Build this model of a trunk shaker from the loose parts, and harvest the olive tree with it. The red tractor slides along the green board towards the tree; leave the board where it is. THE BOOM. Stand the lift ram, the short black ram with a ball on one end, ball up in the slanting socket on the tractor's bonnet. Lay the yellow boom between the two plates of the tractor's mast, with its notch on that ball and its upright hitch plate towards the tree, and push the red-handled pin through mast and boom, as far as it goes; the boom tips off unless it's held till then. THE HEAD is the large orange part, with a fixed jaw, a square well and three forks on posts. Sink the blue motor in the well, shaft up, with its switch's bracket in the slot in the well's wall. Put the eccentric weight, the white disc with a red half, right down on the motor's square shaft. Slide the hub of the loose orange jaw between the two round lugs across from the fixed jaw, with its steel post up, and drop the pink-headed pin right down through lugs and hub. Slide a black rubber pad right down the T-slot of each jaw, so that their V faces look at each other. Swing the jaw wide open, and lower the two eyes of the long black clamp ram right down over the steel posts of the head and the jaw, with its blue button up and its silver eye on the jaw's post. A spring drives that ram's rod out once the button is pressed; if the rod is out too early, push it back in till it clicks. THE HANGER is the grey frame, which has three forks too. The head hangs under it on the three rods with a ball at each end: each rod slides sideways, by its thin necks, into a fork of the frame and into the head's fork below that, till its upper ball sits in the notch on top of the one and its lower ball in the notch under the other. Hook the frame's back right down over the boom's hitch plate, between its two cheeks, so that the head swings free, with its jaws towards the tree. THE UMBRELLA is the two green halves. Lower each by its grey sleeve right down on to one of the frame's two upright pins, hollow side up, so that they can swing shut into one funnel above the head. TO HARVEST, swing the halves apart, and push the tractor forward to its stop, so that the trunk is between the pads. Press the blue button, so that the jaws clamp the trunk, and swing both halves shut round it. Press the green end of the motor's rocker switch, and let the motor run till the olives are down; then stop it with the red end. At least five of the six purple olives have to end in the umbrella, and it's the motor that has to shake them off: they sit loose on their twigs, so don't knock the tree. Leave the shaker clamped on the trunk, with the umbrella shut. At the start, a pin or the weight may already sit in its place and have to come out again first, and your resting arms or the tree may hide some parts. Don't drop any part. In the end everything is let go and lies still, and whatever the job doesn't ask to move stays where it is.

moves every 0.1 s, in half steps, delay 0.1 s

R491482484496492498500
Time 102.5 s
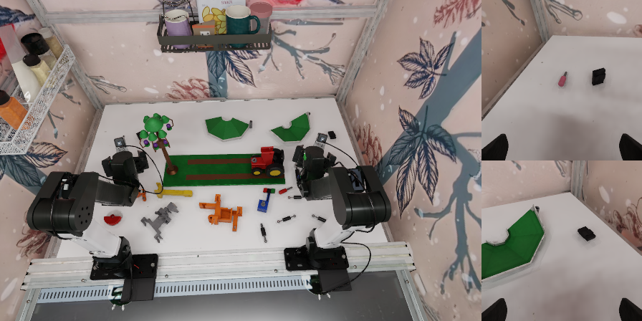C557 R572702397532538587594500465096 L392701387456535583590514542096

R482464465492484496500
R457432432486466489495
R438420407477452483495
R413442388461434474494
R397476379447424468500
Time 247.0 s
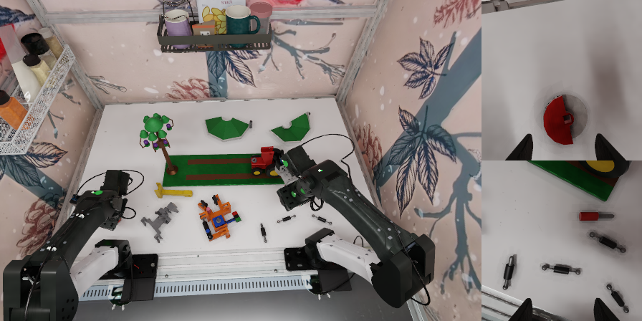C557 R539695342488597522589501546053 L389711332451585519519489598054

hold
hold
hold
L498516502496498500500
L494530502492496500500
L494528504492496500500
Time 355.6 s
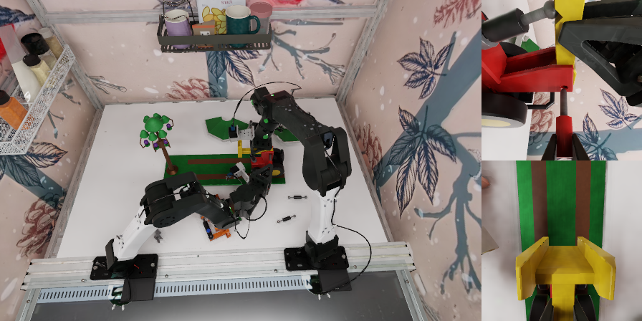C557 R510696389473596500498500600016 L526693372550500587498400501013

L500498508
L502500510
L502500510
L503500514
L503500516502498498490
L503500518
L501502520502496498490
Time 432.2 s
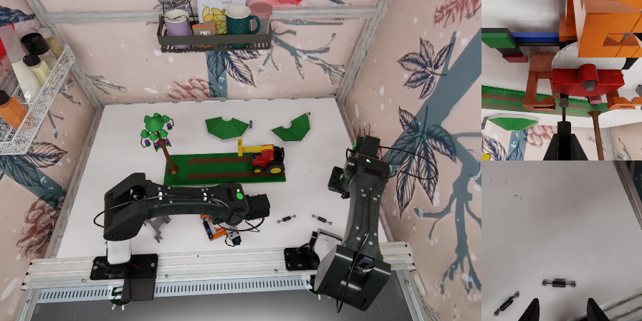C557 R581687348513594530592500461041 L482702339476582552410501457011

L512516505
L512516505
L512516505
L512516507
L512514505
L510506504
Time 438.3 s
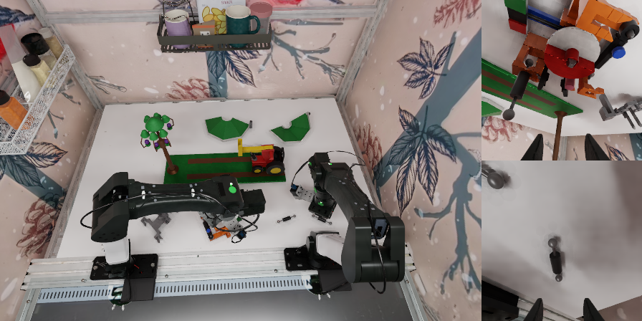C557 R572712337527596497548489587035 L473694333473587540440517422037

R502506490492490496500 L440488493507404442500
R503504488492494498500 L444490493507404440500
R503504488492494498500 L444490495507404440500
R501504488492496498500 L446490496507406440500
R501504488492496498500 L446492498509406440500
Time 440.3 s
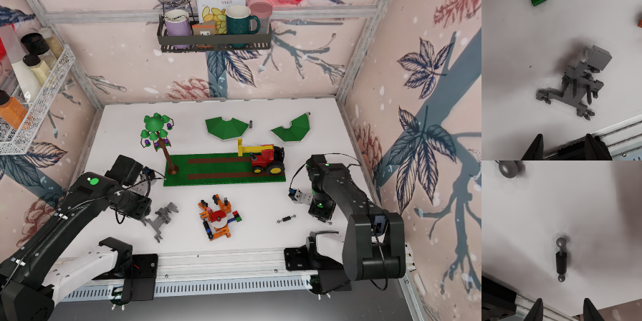C557 R572713335529596494544492589035 L424695330507598520594500466037

L505490512510504496500
L506492510508502498500
L506496508
L504498506
L500498506
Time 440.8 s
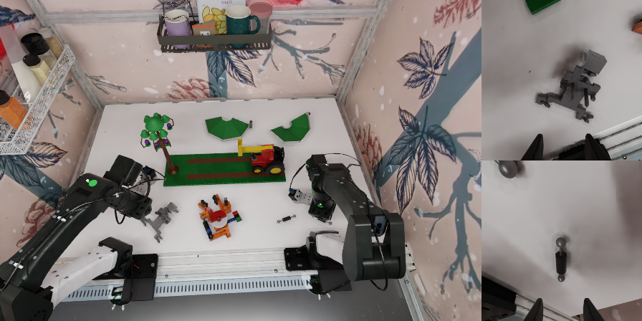C557 R572713336529596495544492589035 L425694331509597524593500464037

hold
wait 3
R502516502498500500500
R504530502494500500500
R504530502494500500500
R504532496492502500500
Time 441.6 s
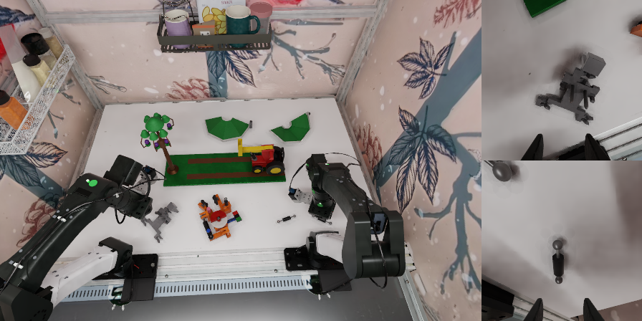C557 R572715337529596493544493589035 L425694331509597524593500464037

R502528494494500500500
R504528492492500500500
R505528488492500500500
R505528488492502500500
R503528488492500500500
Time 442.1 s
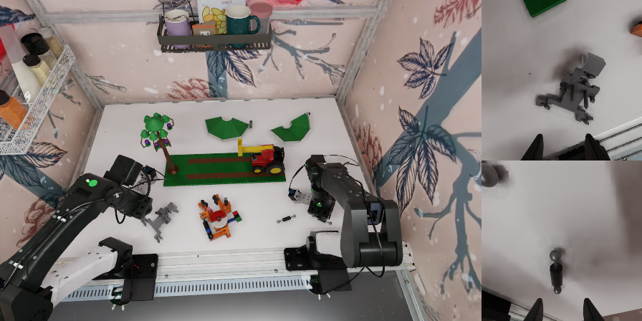C557 R573717337529595492544494589035 L425694331509597524593500464037

R503530488490500500500
R503530488490500500500
R505530486492502500500
R505528486492502500500
R505528486492500500500
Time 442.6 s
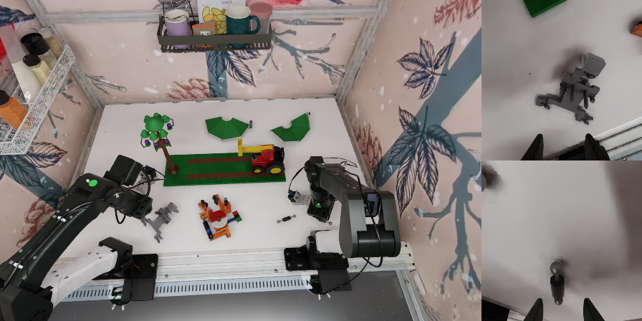C557 R573721337529595489545497589035 L425694331509597524593500464037

R503528488490500500500
R503522486492500500500
R503518486494500500500
R503514486
R503512484
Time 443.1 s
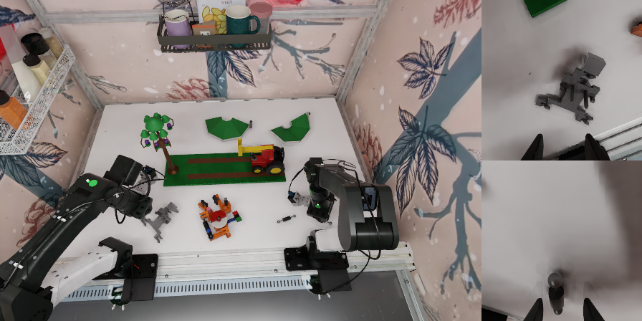C557 R573723337529595487545499589035 L425694331509597524593500464037

R503512484
R503512484
R501510488
R500506494
hold
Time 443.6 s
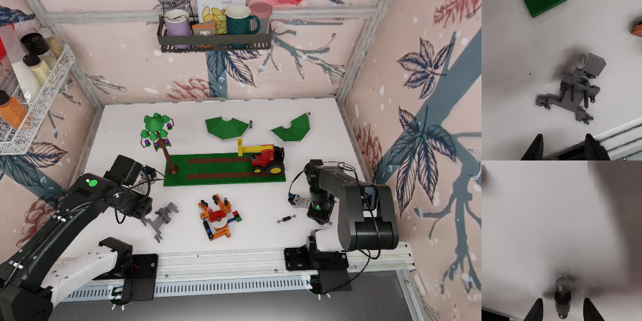C557 R573724335529595486545500589035 L425694331509597524593501464037

hold
hold
hold
R500500498500500500471
R500500498500500500471
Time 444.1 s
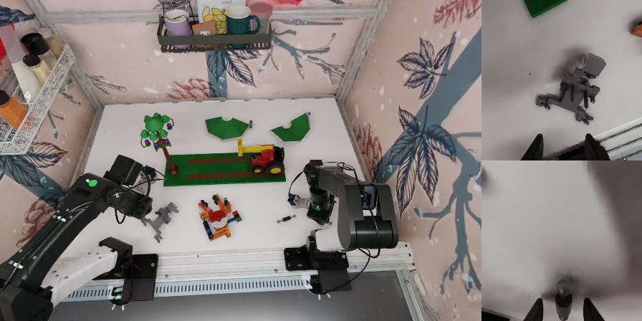C557 R573725335529595485545500589020 L425694331509597524593501464037

R500498500500500500486
R500498500500500500495
R500498500500500500495
R500498500500500500495
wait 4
R500476500
R500454500
R470442509501496514490
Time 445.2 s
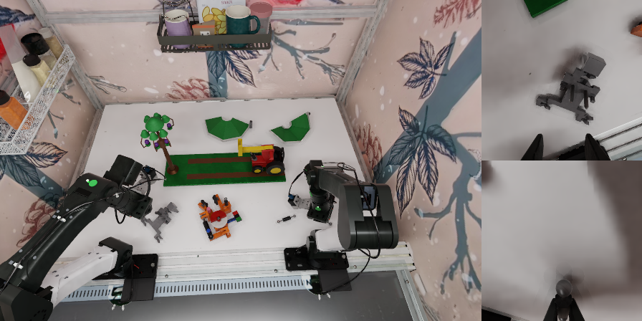C557 R573723334529594485545501589011 L425694331509597524593501464037

R437440515503490528490
R408450508502484542490
R390456501502482550490
R382458495501482556490
R378458495503482558490
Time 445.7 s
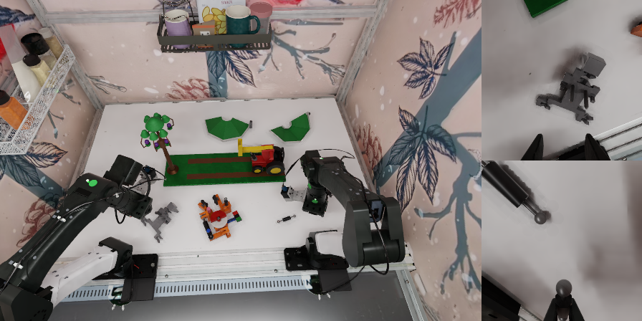C557 R560713338511599491534505594011 L425694331509597524593501464037

R374458492505480562490
R372456492507478564490
R370454490507478566490
R368452490507476568490
R366450492507474570490
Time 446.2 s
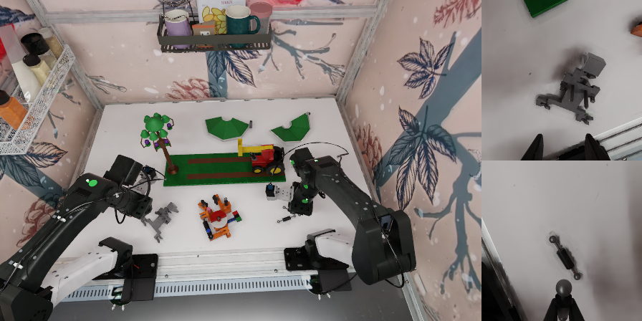C557 R539707335479597493517511598011 L425694331509597524593501464037

R364450494509474572490
R362448494507474574490
R362448492505472574490
R363452486501472574490
R363454484497472574490
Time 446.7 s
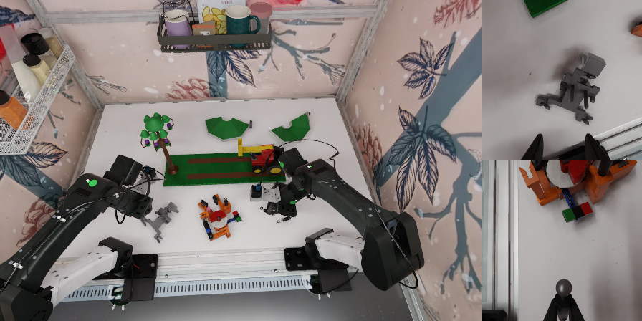C557 R517700332446583488494510599011 L425694331509597524593501464037

R363456480493472574490
R363454478491472576490
R367452470491470574490
R369448464491468574490
R380446455493468572490
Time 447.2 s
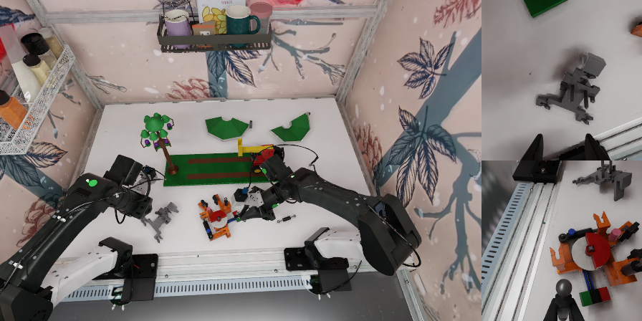C557 R495698324424559471472511595011 L425694331509597524593501464037

R388442445493468570490
R422452462495476556490
R447462484500486542490
R470472501503492530490
R480486499501494522490
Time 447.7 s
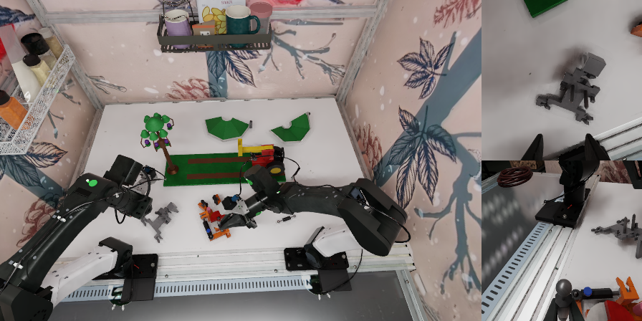C557 R482696318417539461460506591011 L425694331509597524593501464037

R486496495501494516490
R490502494499494514490
R490502496499494514490
R490502496501494512490
R490496496501494512490
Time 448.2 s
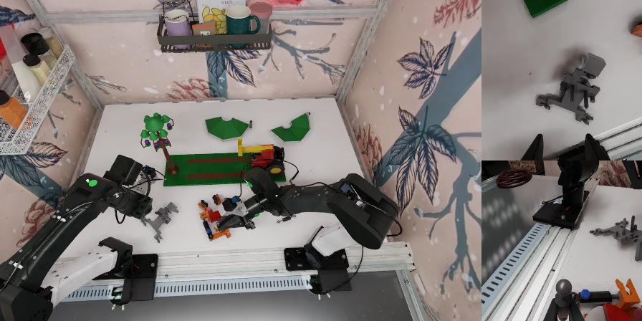C557 R482700318416537460459506591011 L425694331509597524593501464037

R490488496501494512490
R492484496501494512490
R492484494499494512490
R494486494500494510490
R494486494500494510490
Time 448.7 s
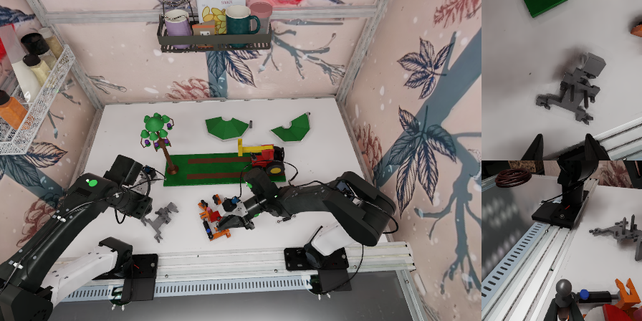C557 R481699318416536460459504591011 L425694331509597524593501464037

R494488494500496508490
R496490496500498506490
R498494496
hold
hold
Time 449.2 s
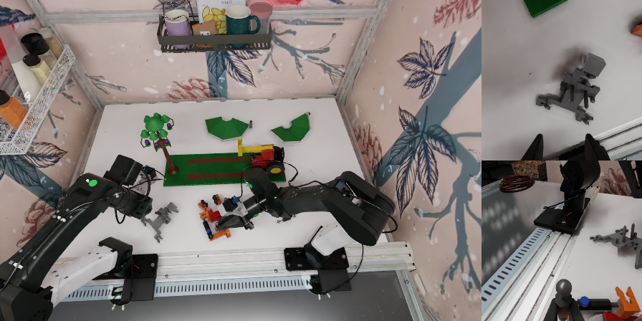C557 R481698318415533459457503590011 L425694331509597524593501464037

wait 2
R500510500502498500490
R498518498504496502490
R498526498504494502490
R498528498504492502490
R498518500506492504490
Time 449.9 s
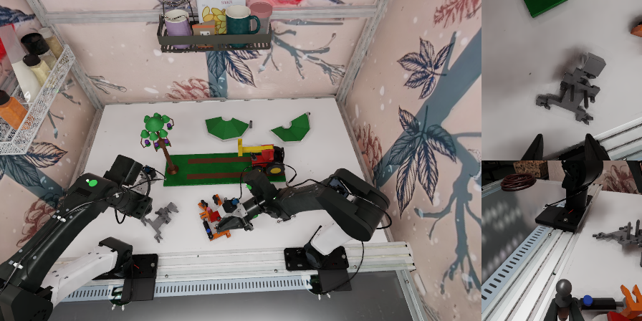C557 R481702317416533457456505589011 L425694331509597524593501464037

R498514502508492506490
R498510504508492506490
R498514506506492506490
R498508506506494506490
R498504510506496506490
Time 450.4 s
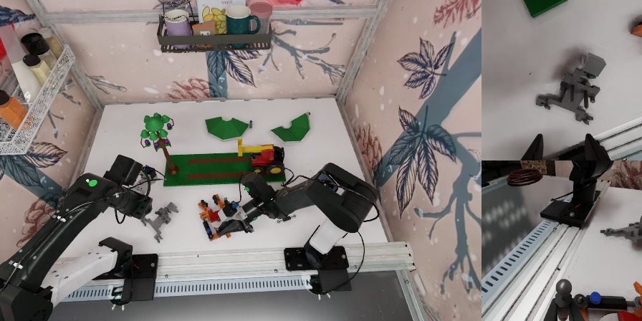C557 R481706315419533452451505587011 L425694331509597524593501464037

R497500512508498506490
R501500514506500504490
R503502516504502504490
R501500514
R501500512
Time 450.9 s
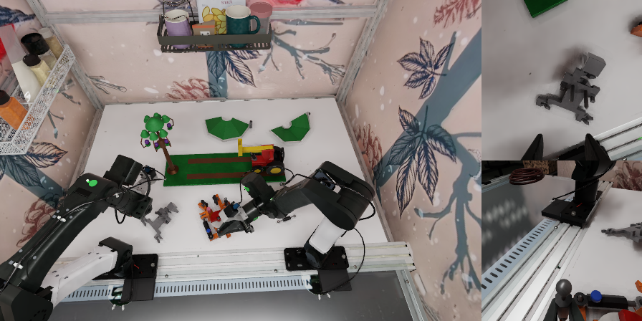C557 R482706316418532453451502587011 L425694331509597524593501464037

R502502508
R502502508
R502502508
R502502508
R500502506
R500500504
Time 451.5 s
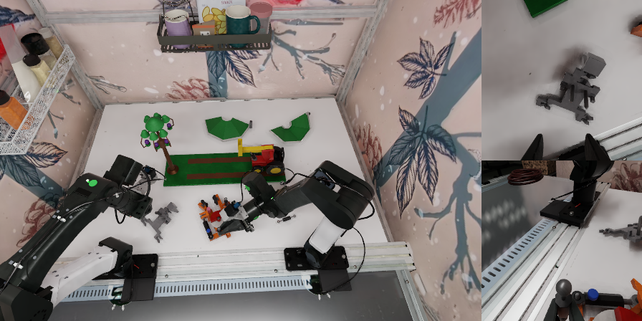C557 R482706317418532453451501587011 L425694331509597524593501464037

hold
hold
hold
hold
R500498504
R502498504500502500490
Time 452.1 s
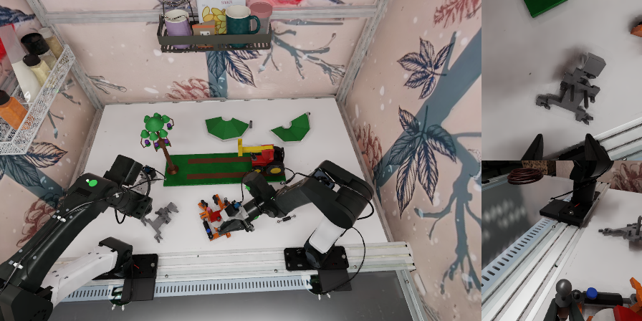C557 R482706317418532453451501587011 L425694331509597524593501464037

R502498506
R504500504500504500490
R506500504
R506498504
R508498504502504500490
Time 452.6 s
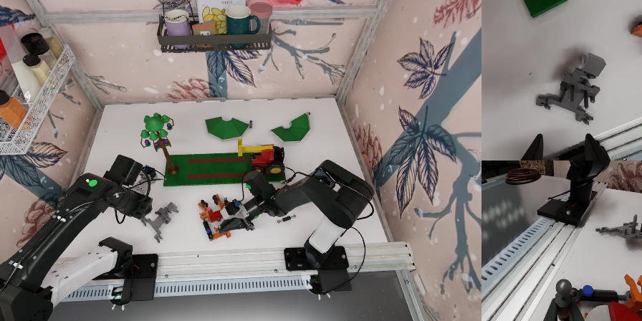C557 R482706319417532455452501588011 L425694331509597524593501464037

R510498500
R512498501502504500490
R514498501502506500490
R516500503502506500490
R516500505502508500490
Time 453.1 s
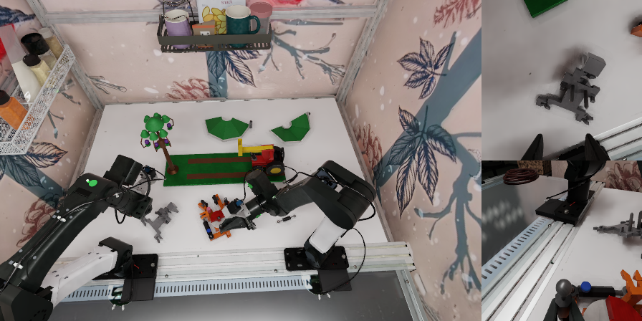C557 R484706319416532456454501589011 L425694331509597524593501464037

R510500504502506500490
R508500502
R504502502502504498490
R504506500500504498490
R504506500
R504506500
R504506500
R504506500
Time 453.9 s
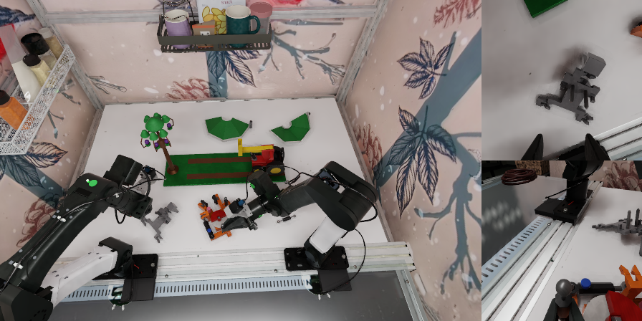C557 R485706319415532457455502589011 L425694331509597524593501464037

R502506502
R500504502
R500504504
hold
hold
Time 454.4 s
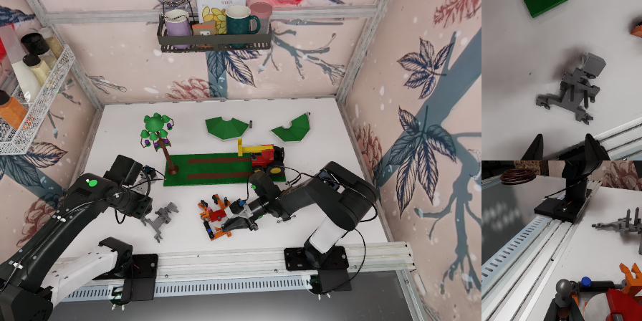C557 R485706319415532458456502590011 L425694331509597524593501464037

hold
R502500500
R502498500502500500490
R504498502
R506498502502502498490
R508498502
R508498504502504500490
R506498502
R504498500
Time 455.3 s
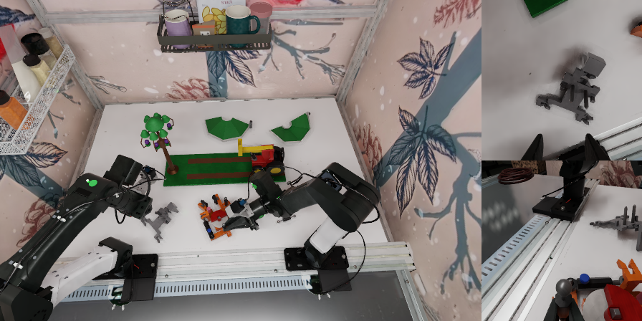C557 R486706320414532459458502591011 L425694331509597524593501464037

R502502500500500500490
R502506500498500498490
R502506500
R500506500
R502506500
R502506500
R502506500
R500506500
R500506500
R500506500
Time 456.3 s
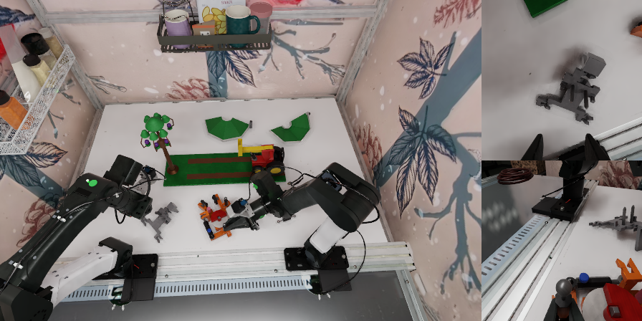C557 R486706320414532459458502591011 L425694331509597524593501464037

R500506500
R500506500
R500506500
R500506500
R502504500
R502504500500500498527
R502504498500500498527
R500502498500500498521
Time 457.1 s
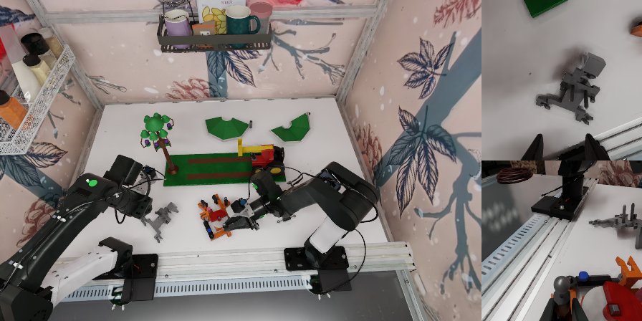C557 R486708321415533460459503591026 L425694331509597524593501464037

R498490496
R498486498502496508500
R498484500504496508500
R496484498504496508500
R496484496502496508500
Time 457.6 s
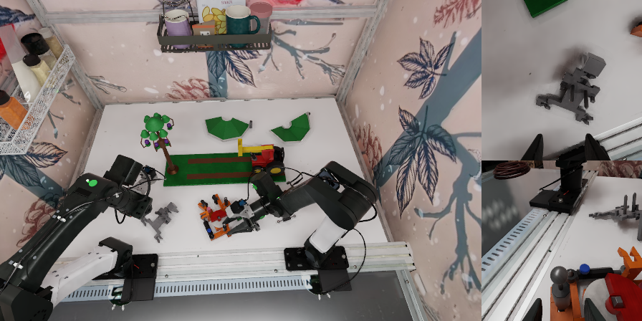C557 R486709321415535461459505591037 L425694331509597524593501464037

R504484502502500508500
R514486509502506506500
R524486511502510504500
R532488511500512502500
R538474512498508500500
